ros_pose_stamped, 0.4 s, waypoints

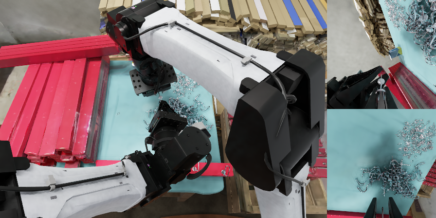R 359 24 122, 17 -11 -98, 29 -94 15, 19. L 307 11 129, 96 10 -25, -27 39 -88, 11. Camera 56 5 569, 48 1 -88, 1 -100 0
right_pose: {position: {x: 0.3590, y: 0.0242, z: 0.1223}, orientation: {x: 0.983, y: 0.152, z: 0.074, w: 0.067}}
right_gripper: {position: 0.0193}
left_pose: {position: {x: 0.3066, y: 0.0105, z: 0.1291}, orientation: {x: -0.459, y: 0.643, z: -0.305, w: 0.532}}
left_gripper: {position: 0.0111}

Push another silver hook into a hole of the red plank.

right_pose: {position: {x: 0.3604, y: 0.0146, z: 0.1520}, orientation: {x: 0.983, y: 0.153, z: 0.073, w: 0.072}}
right_gripper: {position: 0.0202}
left_pose: {position: {x: 0.2987, y: 0.0108, z: 0.1308}, orientation: {x: -0.470, y: 0.637, z: -0.305, w: 0.529}}
left_gripper: {position: 0.0000}
